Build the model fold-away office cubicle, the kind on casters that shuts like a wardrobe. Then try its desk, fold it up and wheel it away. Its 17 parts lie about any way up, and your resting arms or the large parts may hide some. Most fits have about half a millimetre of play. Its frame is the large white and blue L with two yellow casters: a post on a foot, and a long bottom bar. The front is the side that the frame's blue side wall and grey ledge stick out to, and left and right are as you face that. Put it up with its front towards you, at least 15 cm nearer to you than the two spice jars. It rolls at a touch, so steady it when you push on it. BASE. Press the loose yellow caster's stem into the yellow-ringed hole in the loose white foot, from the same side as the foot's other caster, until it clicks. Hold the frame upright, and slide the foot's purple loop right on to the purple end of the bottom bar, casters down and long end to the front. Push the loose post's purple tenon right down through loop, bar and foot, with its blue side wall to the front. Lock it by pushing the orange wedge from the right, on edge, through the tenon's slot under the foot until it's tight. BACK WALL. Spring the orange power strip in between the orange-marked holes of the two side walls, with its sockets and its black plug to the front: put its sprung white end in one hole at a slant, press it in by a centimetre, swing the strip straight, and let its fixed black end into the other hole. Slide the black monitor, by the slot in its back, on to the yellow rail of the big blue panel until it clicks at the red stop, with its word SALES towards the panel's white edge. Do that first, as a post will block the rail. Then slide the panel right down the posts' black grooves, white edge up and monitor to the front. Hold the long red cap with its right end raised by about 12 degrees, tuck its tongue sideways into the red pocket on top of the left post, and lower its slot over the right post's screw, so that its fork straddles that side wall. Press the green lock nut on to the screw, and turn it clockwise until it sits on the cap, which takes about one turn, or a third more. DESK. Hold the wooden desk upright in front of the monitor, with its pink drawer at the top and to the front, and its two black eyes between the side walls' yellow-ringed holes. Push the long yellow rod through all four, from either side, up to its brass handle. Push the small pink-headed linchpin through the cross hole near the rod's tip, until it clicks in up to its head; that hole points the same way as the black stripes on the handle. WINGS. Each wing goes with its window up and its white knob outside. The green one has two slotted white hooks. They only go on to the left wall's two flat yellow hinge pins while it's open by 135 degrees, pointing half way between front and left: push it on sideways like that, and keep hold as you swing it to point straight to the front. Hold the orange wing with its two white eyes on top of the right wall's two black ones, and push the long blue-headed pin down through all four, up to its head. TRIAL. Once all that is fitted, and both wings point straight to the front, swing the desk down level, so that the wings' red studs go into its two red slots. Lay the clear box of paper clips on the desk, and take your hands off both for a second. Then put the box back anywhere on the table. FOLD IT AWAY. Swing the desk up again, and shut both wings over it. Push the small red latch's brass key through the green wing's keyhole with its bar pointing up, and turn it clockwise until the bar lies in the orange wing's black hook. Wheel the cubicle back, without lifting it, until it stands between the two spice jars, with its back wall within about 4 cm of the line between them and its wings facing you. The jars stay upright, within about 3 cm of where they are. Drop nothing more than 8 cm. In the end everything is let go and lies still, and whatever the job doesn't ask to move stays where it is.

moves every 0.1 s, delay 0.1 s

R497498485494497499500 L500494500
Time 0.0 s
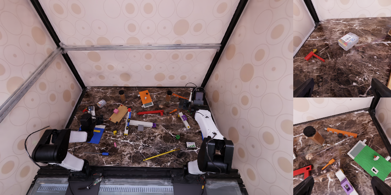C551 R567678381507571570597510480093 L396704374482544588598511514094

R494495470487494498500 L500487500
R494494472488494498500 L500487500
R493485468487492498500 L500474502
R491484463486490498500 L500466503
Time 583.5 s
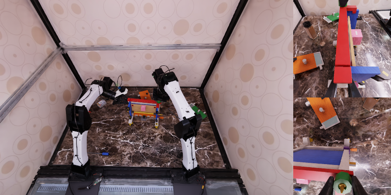C551 R515664377491597523599510493028 L463673380587549491490500400020

hold
hold
R500500500500499500523
R499500500500499500523
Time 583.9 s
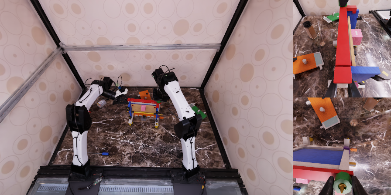C551 R515664377491597523599510493036 L463673380587549491490500400020

R499500500500499500514
hold
hold
hold
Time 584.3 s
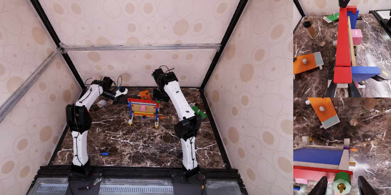C551 R515665376492597522599510494049 L463673380587549491490500400020

hold
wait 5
R501492499 L500500500501500500514
R503486499501501501500 L500500500500500500512
R512482497502501502500 L500500500501500500510
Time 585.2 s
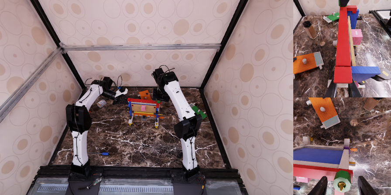C551 R515661377490596525599512494049 L462676379585552490491495400031

R520487493500501502500 L503491503505501497500
R529489488500501502500 L498481505508502495500
R535483486503502504500 L492477505508502495500
R538478483508502505500 L486474506508502495500
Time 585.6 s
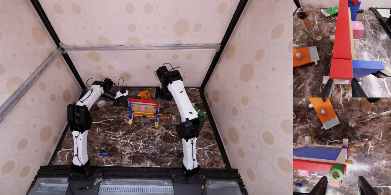C551 R522659374489596524599513493049 L462676379584553489491494401031

R537477485511501506500 L482476505506501495500
R535480487512500506500 L481481504504501495500
R535489492511498505500 L479484496503497496500
R536499494510496503500 L478486489503493495500
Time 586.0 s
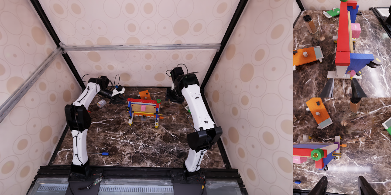C551 R535652367485593533598519492049 L456673380584553491492496400031

R538505494509494502500 L475484483505489495500
R527503498507494501500 L481473491510490495500
R526506506506491499500 L482468495514489496500
R526513512503488497500 L481473494514488496500
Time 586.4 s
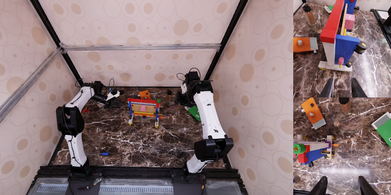C551 R546654364483591537598520496049 L448673373585553498503492400031

R533522512500486496500 L476481487510485497500
R528520511499489496500 L480481494511488497500
R525525514497487496500 L480480495512487498500
R524528516496486495500 L480484493512487498500
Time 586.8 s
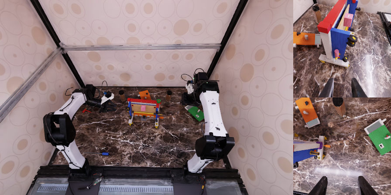C551 R556658366484592535599515505049 L442672367585552510516492402031

R529531519494485495500 L475487486510484499500
R526523517496488496500 L479484493511487499500
R526520517497487495500 L480483493511487500500
R527519515496486495500 L479486492511487500500
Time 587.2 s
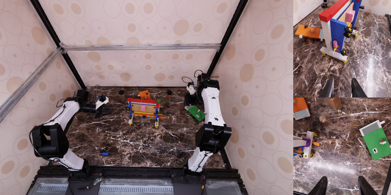C551 R564667372485595527598511516049 L435672360582552522530492405031

R532523517495485494500 L475490486509485500500
R527523512494489495500 L479487491510488500500
R527526509492488495500 L479486492511488500500
R529524510492487494500 L478489490510487501500
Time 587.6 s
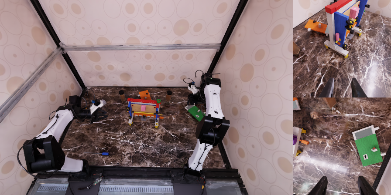C551 R572673377487597521596507528049 L429673354579552534544493410031

R535526514492486493500 L475491485509485501500
R529525508492489494500 L480488490509488501500
R529527505491489494500 L481489491509488502500
R529527504490488494500 L479492489509487502500
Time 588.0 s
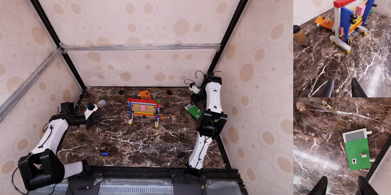C551 R581680383491598516592502539049 L423673348573551546556493418031

R533528507491487494500 L477494485508486502500
R529528504490490495500 L480491489509489502500
R524528499490491496500 L483491491508491502500
R519523497491492497500 L486493491506492502500
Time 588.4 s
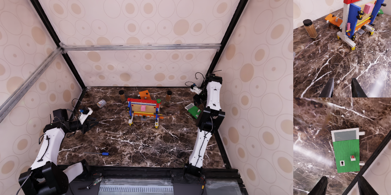C551 R590687388496599510587499549049 L416674342565551557568495427031

R516521497492493497500 L488494490506493502500
R515519497493495498500 L490492492506494502500
R513519495493496498500 L491492494506495502500
R512517494493497499500 L492493495506496502500
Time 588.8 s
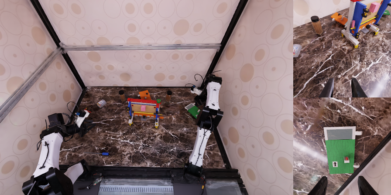C551 R593691390498600507584497555049 L413674339560551562574495433031

R511516494494498499500 L493493496506497502500
R511515496494498499500 L494492496506498502500
R510516494493499500500 L494492497507498503500
R510517495494499500500 L495492497507498503500
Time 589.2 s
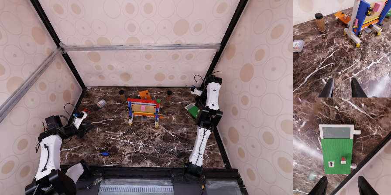C551 R596692391500600507582496557049 L410675337557552564577493437031

R507515492493500501500 L497491498508500503500
R505512491493500501500 L498491500508501503500
R504509490494500501500 L499491501507502503500
R503509491494501501500 L500491502507502503500
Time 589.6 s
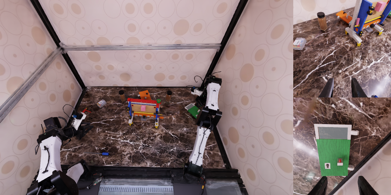C551 R597694391501600506581496558049 L410675336556552565578494438031

R503509491494501501500 L500490502508502503500
R503509490494501501500 L499490503508501503500
R502509490494501502500 L499490503507501503500
R501506490494501502500 L499492503506501502500
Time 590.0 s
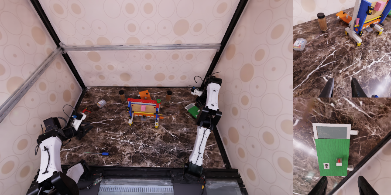C551 R598696391501600505581496558049 L410674336555551566578497437031

R499503491495501502500 L499495503504501501500
R497501492495500501500 L499496502503501500500
R496500492496500502500 L500498502
R496500492496500502500
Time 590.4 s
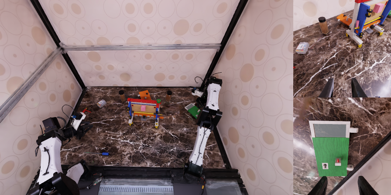C551 R599696391501600505582496557049 L410673337555549567577500437031

R495500492496500502500
R495500492496500502500
R495500492496500502500
R496500492496500502500
R496500492496500502500
R496500492496500502500
R496500492496500502500
R496500492496500502500
R496500492496500502500
R496500492496500502500
R496500492496500502500
R496500492496500502500
R496500492496500502500
R495511487494501503483
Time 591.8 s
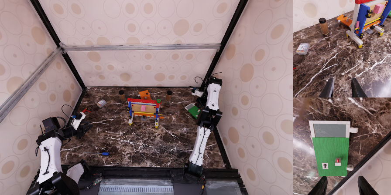C551 R599696391501600505582496557049 L409673337556548568577500437031

R495520483493501503483
R496521484494501502490
R502509500504501498500
R508499517512501495500
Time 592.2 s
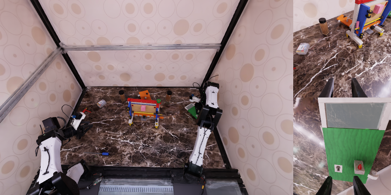C551 R594708379492598482581516556033 L409673337556548568577500437031

R512496527517501493500
R515499535520501492500
R515499536520501492500
R516499538521501492500
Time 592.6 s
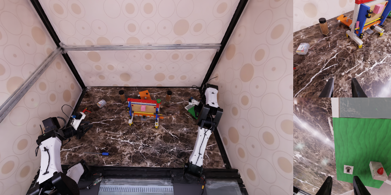C551 R593710375491597479581519555033 L409673337556548568577500437031

R517498539521501492500
R516499539521501492500
R516499539521501492500
R516498538521501492500
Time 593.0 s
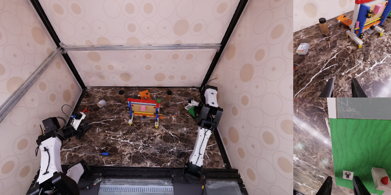C551 R593713375491597479581519555033 L409673337556548568577500437031

R517494539521501492500
R517491540521501492500
R517490540521501492500
R517490540521501492500
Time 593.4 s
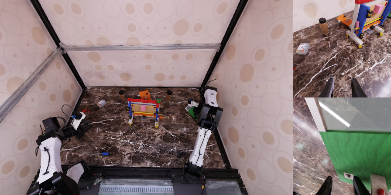C551 R593714375491597479581519555033 L409673337556548568577500437031

R517490540521501492500
R516491538520501492500
R514493534518501493500
R512498529514501494500
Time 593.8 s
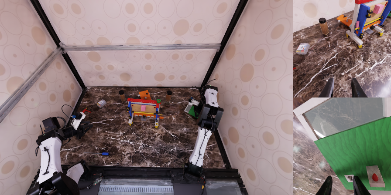C551 R594710379494599488582511557033 L409673337556548568577500437031

R510503523510501496500
R508506518507501497500
R507505514506500498500
R505505511504500498500
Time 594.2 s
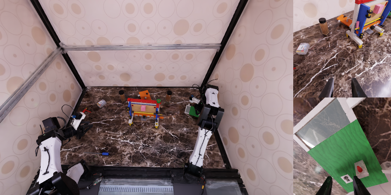C551 R596710383497600495582505556033 L409673337556548568577500437031

R503505507
R501504503
R500504501
R499504499
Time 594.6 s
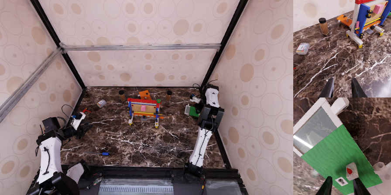C551 R597710385498600498583502556033 L409673337556549568577500437031

R499504499
R499504499
R499504499
R499503499
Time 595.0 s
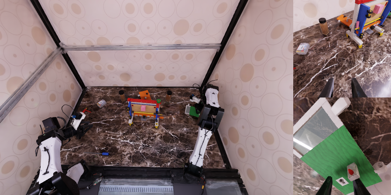C551 R597711385498600498583503556033 L409673337556549568577500437031

hold
hold
hold
R500499500500500500468
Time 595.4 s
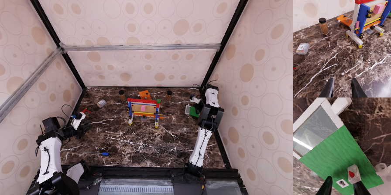C551 R597711385498600497583503556033 L409673337556549568577500437031

R500499499500500500467
R500499499500500500487
hold
hold
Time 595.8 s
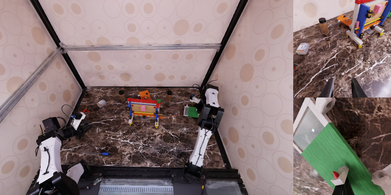C551 R597711385498600497583503556000 L409673337556549568577500437031

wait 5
R499493499
R499485499
R499478499
R500472500
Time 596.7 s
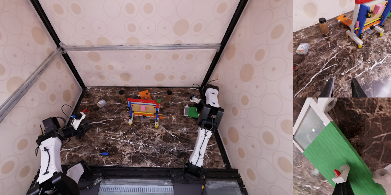C551 R597709385498600497583503556000 L409673337556549568577500437031

R500480499
R499490497
R498498496
R499501497
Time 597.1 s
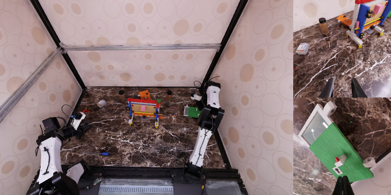C551 R597703385499600498583502556000 L409673337556549568577500437031

hold
hold
R500493500499500500540
R500486501500500500540
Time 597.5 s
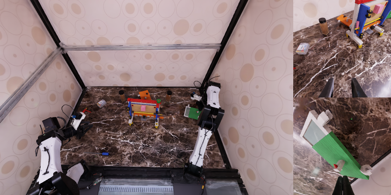C551 R597703385498600497583503556014 L409673337556549568577500437031

R500480500500500500540
R499478497499500501522
R498486495498500501514
R497495493496500502500
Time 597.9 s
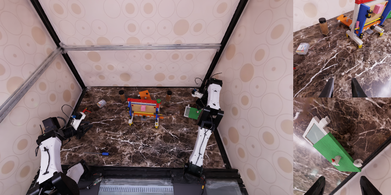C551 R598695388501600503583498556060 L409673337556549568577500437031

R495502488493500503500
R495504489493500503500
R496503490494500502500
R496501491495500502500
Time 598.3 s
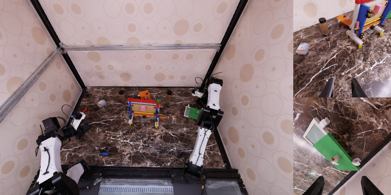C551 R598696388500600501583499556060 L409673337556549568577500437031

R497501491495500502500
R497500491495500502500
R496500491495500502500
R496500491495500502500
R497500491495500502500
R497500491495500502500
R496500491495500502500
R496500491495500502500
R496500491495500502500
R497500491495500502500
R497500491495500502500
R496500491495500502500
R496500491495500502500
R496499491495500502500
R497499491495500502500
R497499491495500502500
R497500491495500502500
R497500491495500502500
R497500491495500502500
R493500488499494496473
R490499486501489491473
R492493490508484485484
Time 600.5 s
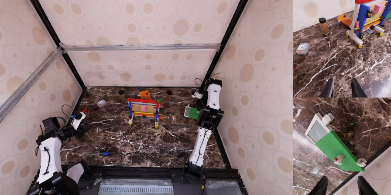C551 R594701377496599486581511557034 L409673337556549568577500437031

R500479520525479478500
R507477536533477475500
R510480541535477475500
R511485542534477475500
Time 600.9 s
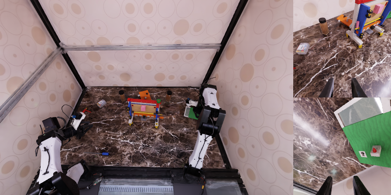C551 R588699369509599490568501573033 L409673337556549568577500437031

R510486541534478475500
R509482542534479476500
R509478544534481477500
R510475546532484479500
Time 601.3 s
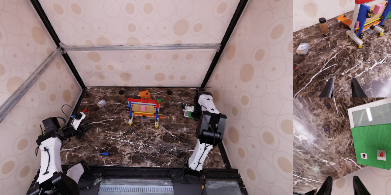C551 R586701365523597504550485585033 L409673337556549568577500437031

R512475547529489484500
R513479547528491486500
R513483545527491486500
R511485541526491486500
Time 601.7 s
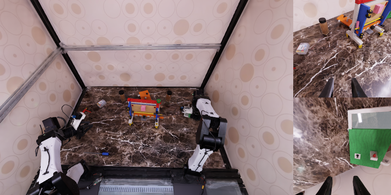C551 R586702366530595513539476589033 L409673337556549568577500437031

R510482542526490486500
R510477544526493488500
R510474544526495490500
R510472543525497492500
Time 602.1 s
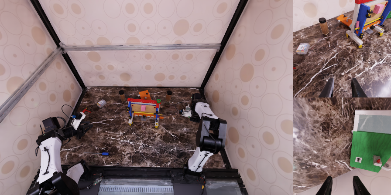C551 R586704366533593517532472591033 L409673337556549568577500437031

R509472540523498493500
R509473539522499493500
R509473538522499493500
R508475537521499494500
